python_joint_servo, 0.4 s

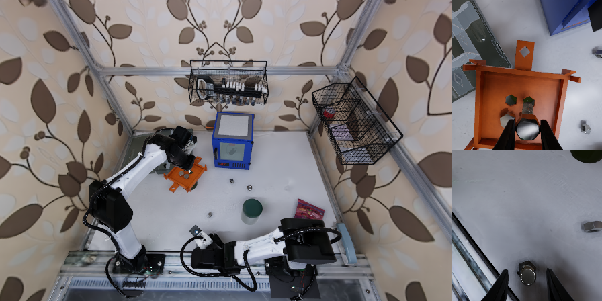R joints 92 92 42 -6 32 35, 75 50 47, 51 50 -71, 72 -69 3, 40. L joints -27 103 96 -65 -2 -3, 370 129 172, 30 -12 -95, -39 -92 -1, 26. Camera -127 -61 895, 63 2 -78, 1 -100 -2
right.servo_j([1.607, 1.613, 0.725, -0.102, 0.555, 0.614])
right.gripper.move(0.040)
left.servo_j([-0.469, 1.797, 1.684, -1.141, -0.028, -0.052])
left.gripper.move(0.026)

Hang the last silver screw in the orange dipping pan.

right.servo_j([1.583, 1.641, 0.733, -0.073, 0.515, 0.600])
left.servo_j([-0.465, 1.814, 1.693, -1.145, -0.019, -0.049])
left.gripper.move(0.000)
